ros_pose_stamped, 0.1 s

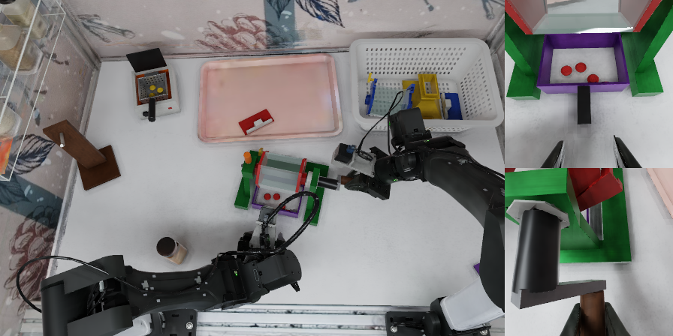R 310 -146 81, 8 60 -80, 97 -23 -7, 21. L 190 42 52, 69 -19 -70, -25 -97 2, 44. Camera -11 7 905, 40 8 -91, 2 -100 -8
right_pose: {position: {x: 0.3102, y: -0.1462, z: 0.0813}, orientation: {x: -0.751, y: -0.578, z: -0.228, w: 0.224}}
right_gripper: {position: 0.0206}
left_pose: {position: {x: 0.1895, y: 0.0420, z: 0.0522}, orientation: {x: 0.914, y: -0.113, z: 0.386, w: 0.058}}
left_gripper: {position: 0.0438}

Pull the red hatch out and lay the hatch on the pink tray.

right_pose: {position: {x: 0.3279, y: -0.1501, z: 0.1264}, orientation: {x: -0.744, y: -0.584, z: -0.251, w: 0.204}}
right_gripper: {position: 0.0000}
left_pose: {position: {x: 0.1962, y: 0.0477, z: 0.0579}, orientation: {x: 0.908, y: -0.104, z: 0.403, w: 0.048}}
left_gripper: {position: 0.0446}
